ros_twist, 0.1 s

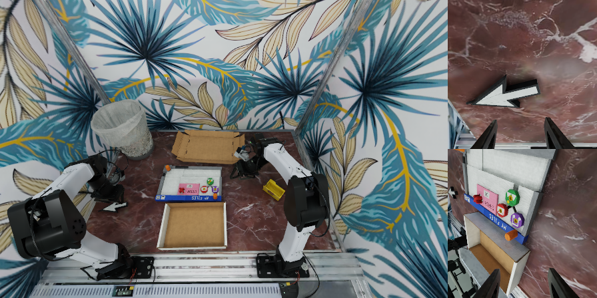R 331 -133 127, -10 61 -79, 21 -76 -61, 52. L 242 414 69, -11 3 -99, -7 -100 -2, 50. Camera -38 -64 798, 62 -1 -78, -1 -100 1

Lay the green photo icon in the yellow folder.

right_twist: {linear: {x: 0.000, y: 0.000, z: 0.000}, angular: {x: 0.00, y: 0.00, z: 0.00}}
right_gripper: {position: 0.052}
left_twist: {linear: {x: 0.000, y: -0.001, z: 0.000}, angular: {x: 0.11, y: 0.20, z: -1.62}}
left_gripper: {position: 0.050}
